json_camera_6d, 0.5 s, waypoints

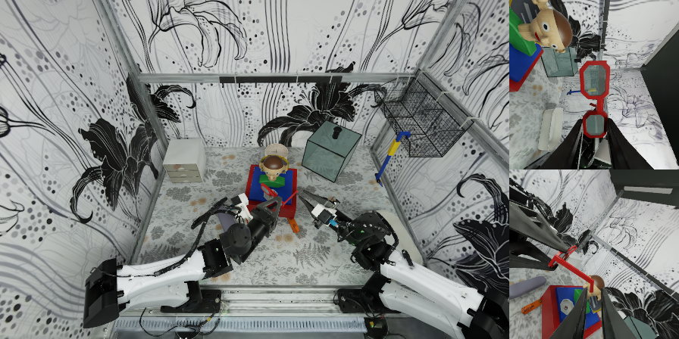R 155 82 680, -76 -60 24, 59 -80 -13, 21. L 69 103 667, 62 -63 46, -1 -60 -80, 29. Camera 901, -1 -63 -77
{"right": {"position": [0.155, 0.082, 0.680], "rotation": [-0.274, -0.043, -0.961, 0.588, -0.798, -0.132], "gripper": 0.021}, "left": {"position": [0.069, 0.103, 0.667], "rotation": [-0.785, -0.494, 0.374, -0.008, -0.595, -0.803], "gripper": 0.029}}

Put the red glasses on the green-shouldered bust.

{"right": {"position": [0.179, 0.100, 0.676], "rotation": [-0.134, -0.409, -0.903, 0.564, -0.781, 0.269], "gripper": 0.022}, "left": {"position": [0.070, 0.097, 0.670], "rotation": [-0.720, -0.671, 0.176, 0.145, -0.393, -0.908], "gripper": 0.015}}
